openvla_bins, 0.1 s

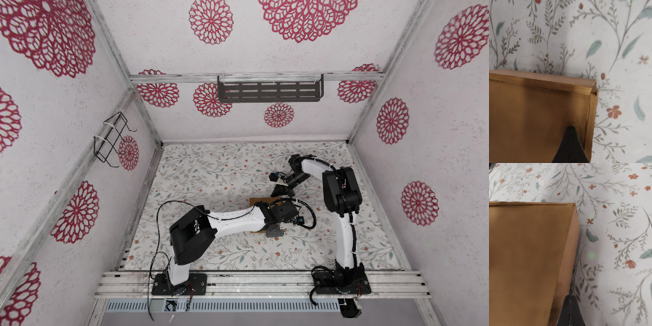R 138 153 962, -72 61 33, -20 -64 75, 0. L 131 259 854, 24 34 91, 7 93 -36, 0. Camera 891, -2 -63 -78

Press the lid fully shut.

128 128 128 128 128 128 0 128 127 128 128 128 128 0
